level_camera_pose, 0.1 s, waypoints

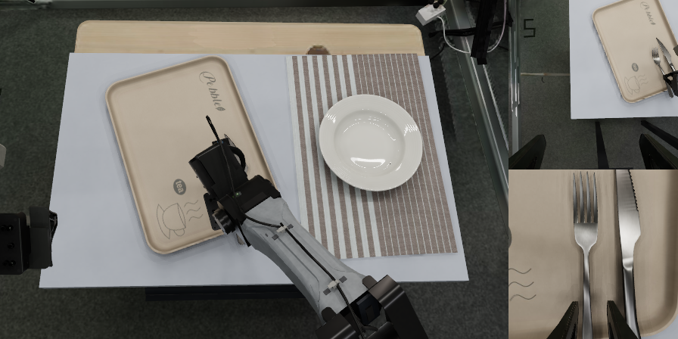R 1 815 223, -5 95 30, 96 -4 28, 28. L -269 549 124, 1 87 49, 100 -1 0, 90. Camera 852, 4 94 33, 100 -5 0
R500704306495595530596496528028 L433637281501587549600499500090

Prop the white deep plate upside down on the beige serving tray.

R509687304491593534596499529037 L445643282499584554599509488083
